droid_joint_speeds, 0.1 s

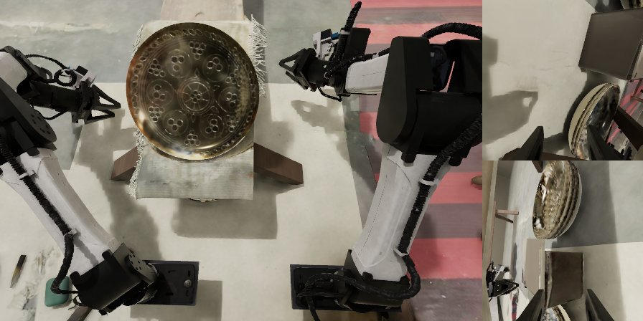R joints -3 136 82 12 -47 36, 547 -108 152, 54 70 -46, 1 -56 -83, 39. L joints 36 157 128 -78 41 24, 429 378 110, 22 -66 -72, 22 -68 70, 42. Camera 58 1 699, 36 2 -93, 2 -100 -1

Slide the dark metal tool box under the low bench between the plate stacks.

[0.00, -0.01, 0.00, -0.01, 0.01, -0.05, 0.57, 0.00, 0.00, 0.00, 0.00, 0.00, 0.00, 0.55]
